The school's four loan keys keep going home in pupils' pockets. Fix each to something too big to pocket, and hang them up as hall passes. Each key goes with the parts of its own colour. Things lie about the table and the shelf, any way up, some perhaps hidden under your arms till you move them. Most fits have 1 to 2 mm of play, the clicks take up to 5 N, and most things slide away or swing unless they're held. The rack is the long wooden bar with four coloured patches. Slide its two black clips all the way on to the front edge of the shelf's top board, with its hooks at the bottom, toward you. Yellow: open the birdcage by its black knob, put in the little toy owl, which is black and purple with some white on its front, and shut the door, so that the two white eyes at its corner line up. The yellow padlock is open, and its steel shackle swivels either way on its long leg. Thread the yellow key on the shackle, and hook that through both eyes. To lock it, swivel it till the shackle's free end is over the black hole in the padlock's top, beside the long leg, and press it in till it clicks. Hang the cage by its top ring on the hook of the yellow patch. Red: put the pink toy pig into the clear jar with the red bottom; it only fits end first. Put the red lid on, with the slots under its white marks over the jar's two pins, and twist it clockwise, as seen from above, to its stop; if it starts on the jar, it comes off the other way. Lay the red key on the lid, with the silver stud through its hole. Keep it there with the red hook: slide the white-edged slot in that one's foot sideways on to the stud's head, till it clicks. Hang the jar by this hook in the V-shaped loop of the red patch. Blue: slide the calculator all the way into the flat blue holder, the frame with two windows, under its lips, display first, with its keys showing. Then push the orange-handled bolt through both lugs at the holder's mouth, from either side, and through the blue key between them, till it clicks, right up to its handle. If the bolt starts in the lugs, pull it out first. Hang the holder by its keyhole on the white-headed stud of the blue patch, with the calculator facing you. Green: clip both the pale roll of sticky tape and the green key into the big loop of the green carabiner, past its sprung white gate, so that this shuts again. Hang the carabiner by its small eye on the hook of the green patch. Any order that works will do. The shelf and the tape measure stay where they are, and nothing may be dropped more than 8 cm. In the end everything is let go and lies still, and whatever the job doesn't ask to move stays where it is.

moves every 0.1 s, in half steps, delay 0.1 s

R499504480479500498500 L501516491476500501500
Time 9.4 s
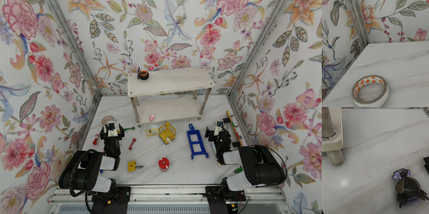C551 R589700369514535592599495487093 L420686364466508594593521532093

R499506461460498500500 L501532481448502502500
R494490443447494501500 L508514469437506497500
R489484433437490504500 L515504462432510491500
R491462412429488506500 L519490443423514482500
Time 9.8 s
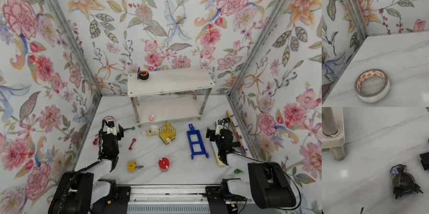C551 R588694366513544589599494488093 L421681362468519593593524527093

R499440393422488508500 L518476423416514475500
R505412384421488510500 L514460406410514469500
R505400376421488510500 L516444393408514465500
R506404386426488511500 L515438395410512466500
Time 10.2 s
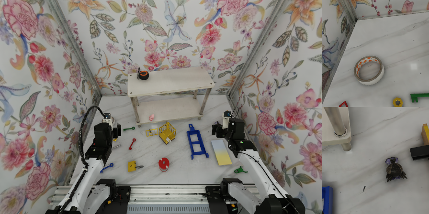C551 R590675358509564577600495492093 L422669357476546586596522515093

R505412395428490510500 L514442399411512467500
R505428410433490511500 L514458413421510471500
R502432417440490511500 L512478424428508474500
R502436422445490511500 L512486431436508477500
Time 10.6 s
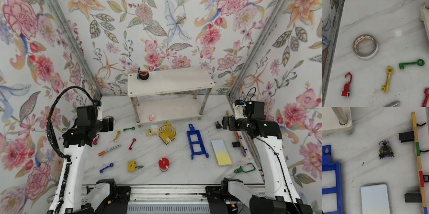C551 R594653350506580560600496494093 L422651349487573567599512506093

R503432427448490509500 L509472439446508481500
R495462439458492508500 L507460450453508483500
R488494446468492508500 L507462454455510485500
R483520450474494507500 L507482457464508488500
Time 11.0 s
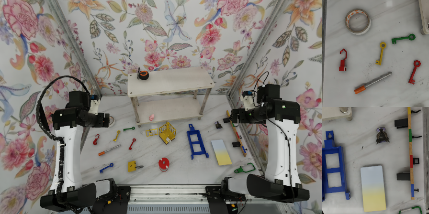C551 R597640346504589546600497496093 L421644346495587549600505502093

R486514467482494505500 L510500459475506491500
R489508481489496505500 L512510460483504493500
R493506486492496504500 L507504471489502495500
R494502491495496504500 L503500481494500498500
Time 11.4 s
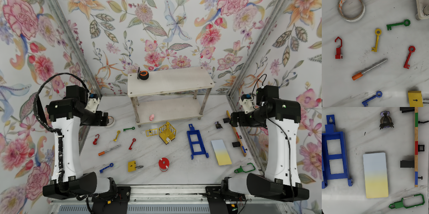C551 R595642342502592539600499498093 L422643343499592540600501499093

R495500497 L503498485
L502496489
L502494494
L501494496
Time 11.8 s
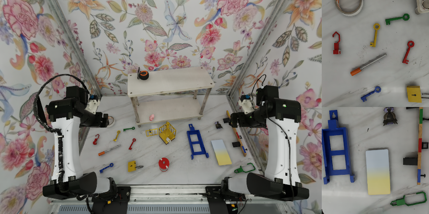C551 R594643341500593537600500499093 L422644341500593537600500499093

L499496497
hold
hold
hold
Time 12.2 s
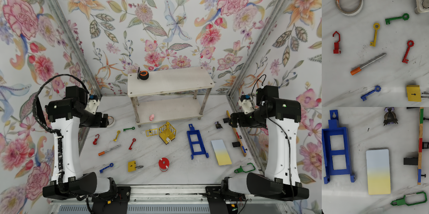C551 R594643341500593537600500499093 L422643340500593537600500499093

hold
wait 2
R514518522503500495500
R527536542505500489500
R538552561506500484500
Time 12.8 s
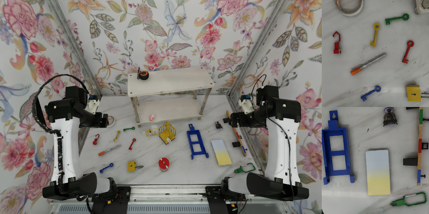C551 R595644342500593538600500499093 L422643340500593538600500499093

R536542558506500484500
R542540564509500482500
R547544567511502481500
R550554569510502478500
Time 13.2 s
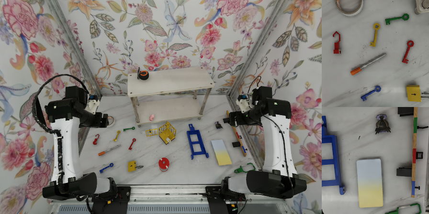C551 R599651349504592538600495500093 L422643340500593538600500499093

R544542560508502481500
R542544559505502482500
R545550559505502482500
R546564557501502481500
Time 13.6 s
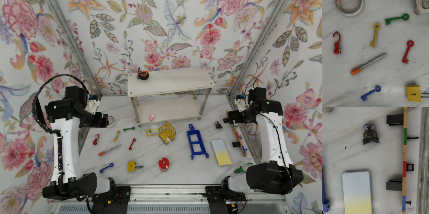C551 R604659357510591540599489500093 L422643340500593538600500499093

R548572558499502480500
R548570561501502481500
R548566561502502479500
R549568556501502481460
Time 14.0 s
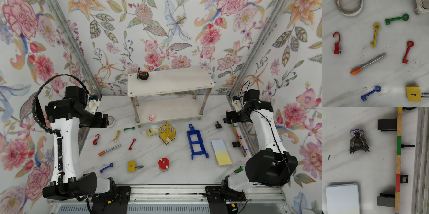C551 R609670365515592537599484500093 L422643340500593538600500499093

R546572554498502482460
R544572549497502483465
R543574548496502485486
R541572544496502485492
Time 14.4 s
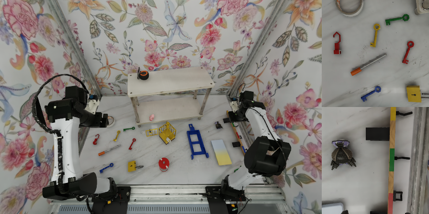C551 R614682373520592534598479501044 L422643340500593538600500499093

R538568540496502485500
R530550527497502486500
R526540522498502489500
R524534518498502489500
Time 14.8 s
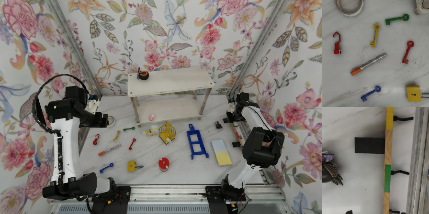C551 R618691379523592532597475502041 L422643340500593538600500499093

R523534515498502489500
R522532514497502491500
R520524513499504490500
R518520512499504490500
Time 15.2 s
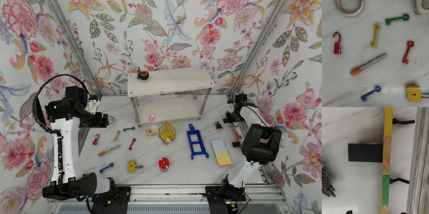C551 R620696382524592530596474503041 L422643340500593538600500499093

R518516512499504490500
R517516511498502492500
R517516511498502492500
R517508511500502493500
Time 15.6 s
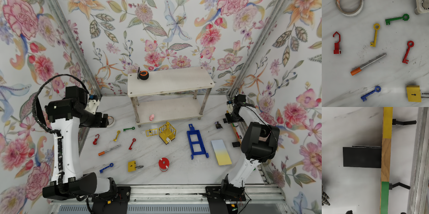C551 R621700383526592529596472503041 L422643340500593538600500499093

R515502510503502492500
R513496509503502492500
R513496506503502492500
R511496505502502494500
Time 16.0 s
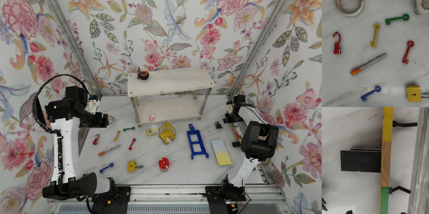C551 R622701384526592529596472503041 L422643340500593538600500499093

R511496505502502494500
R509498504502502494500
R508500503
R504500501
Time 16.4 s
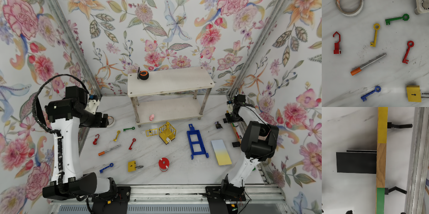C551 R623700384528591530595470502041 L422643340500593538600500499093

hold
hold
R499504497
R499504497
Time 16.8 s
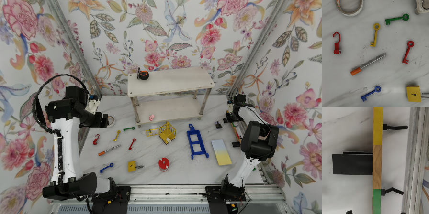C551 R623700384529591530595469501041 L422643340500593538600500499093

R497504498
R498504496
R498504496
R498504496
R498504499
R498504499
R498504499
R499504497
R498502499
hold
R506518506
R514536514501500498500
R519550515
R518550512500500500500
R514538512
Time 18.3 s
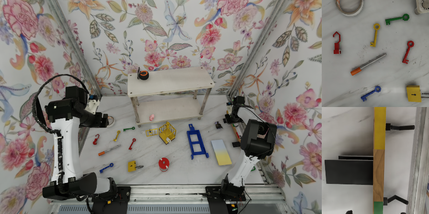C551 R625707385529591528595469502041 L422643340500593538600500499093

R510516514
R507512512
R505510511
R506516509502500501500
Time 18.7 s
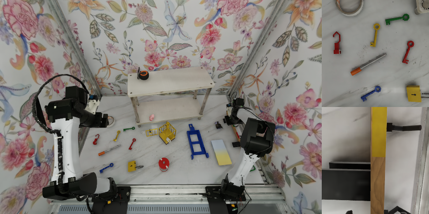C551 R627711386530591528595468501041 L422643340500593538600500499093

R504518508
R506518506
R504514508
R504510508
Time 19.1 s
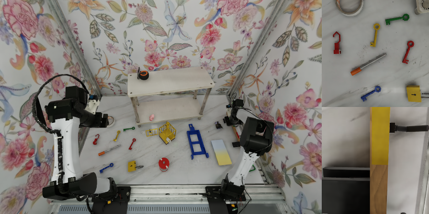C551 R627714387530591528595469501041 L422643340500593538600500499093

R503508507
R499506504
R501502503
hold
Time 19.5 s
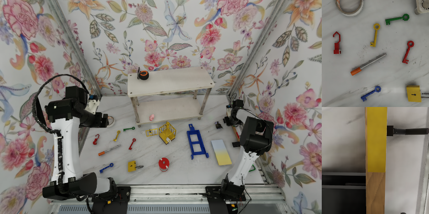C551 R628715387530591528595468501041 L422643340500593538600500499093

hold
R499500502499498502460
R499500502499500502460
R499500502499500502481
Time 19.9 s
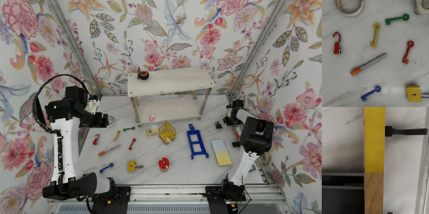C551 R628715387530591528595468501015 L422643340500593538600500499093

R499500502499500502490
R499500502499500502490
R499500502499500502490
hold
hold
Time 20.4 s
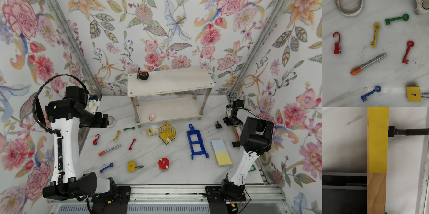C551 R628715387530591528595469501010 L422643340500593538600500499093

hold
hold
hold
R493484481492506504490 L490462537517502504500
R487468462486512507490 L479422572534502510500
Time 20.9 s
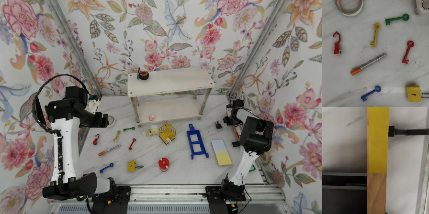C551 R628715388529591528595469501010 L422643340500593538600500499093

R472448452484522513490 L464380605554504524500
R459432449486532514490 L457360623563506535500
R440422446488540518490 L487386588556516546500
R420412447489544519490 L524410554547524555500
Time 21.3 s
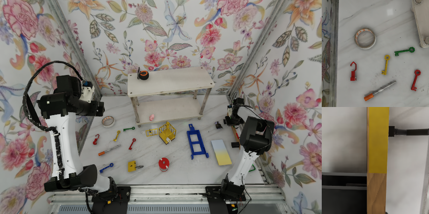C551 R625712382525596516597476494010 L418627353492581559599511499093

R403404443490552522490 L569458505530534560488
R398400437489558524490 L589482468521538562488
R396396436488560526490 L593498451518538563494
R393396436488560526490 L591504450517538562500
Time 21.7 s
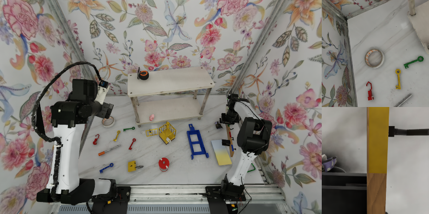C551 R612703377516599504596486474010 L432624352487570570590537479082

R397402439488558526490 L591510457517538562500
R399408438489556524490 L593514461514538562500
R404418434488554526490 L598516462515540560500
R407424434488552526490 L600516458515540560500
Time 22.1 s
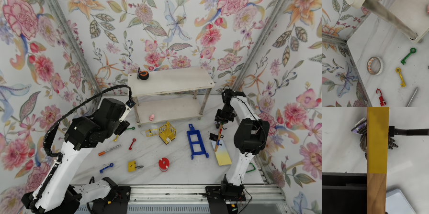C551 R598694372504600496587494452010 L452629341491564576565562455082

R406430435488552526490 L600520454515542560500
R405434437487550527490 L605524454512542561500
R405442437487550527490 L597526459512538558500
R406448435484550528490 L588524462512534554500
